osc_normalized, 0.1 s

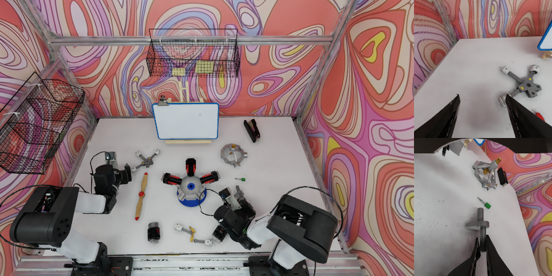R 245 -203 35, 87 -21 -45, 16 -75 64, 10. L 377 331 74, 88 18 -44, 16 -98 -8, 72. Camera -124 -58 881, 64 0 -77, -1 -100 0

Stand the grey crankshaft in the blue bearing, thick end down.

[-0.005, 0.011, 0.048, -0.019, 0.005, 0.022, 1.00, 0.033, -0.051, 0.016, -0.052, 0.071, 0.062, -0.25]
